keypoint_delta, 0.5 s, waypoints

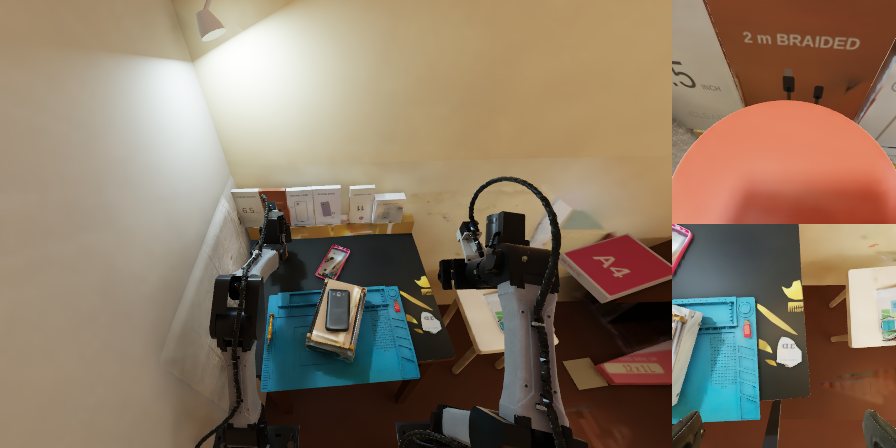R 291 576 371, -2 88 48, 100 0 3, 93. L -227 746 691, -21 47 86, 98 3 22, 56. Camera 899, -1 73 69, 100 1 0

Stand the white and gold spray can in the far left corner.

R500500500 L450487511427472498509477506
